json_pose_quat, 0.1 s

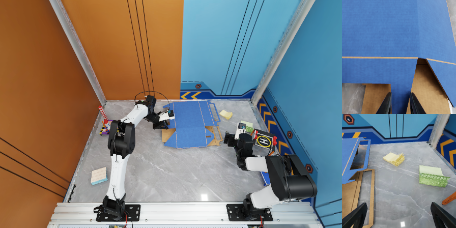R 387 -320 84, 91 -15 -38, -16 -99 2, 93. L 459 87 65, 2 -62 -78, -100 -5 1, 26. Camera -135 49 875, 65 1 -76, 0 -100 -1
{"right": {"position": [0.387, -0.320, 0.084], "rotation": [0.050, 0.828, -0.060, 0.556], "gripper": 0.093}, "left": {"position": [0.459, 0.087, 0.065], "rotation": [0.231, 0.685, -0.650, 0.235], "gripper": 0.026}}

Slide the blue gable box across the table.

{"right": {"position": [0.387, -0.320, 0.085]}, "left": {"position": [0.465, 0.086, 0.068], "rotation": [0.234, 0.678, -0.651, 0.248], "gripper": 0.016}}
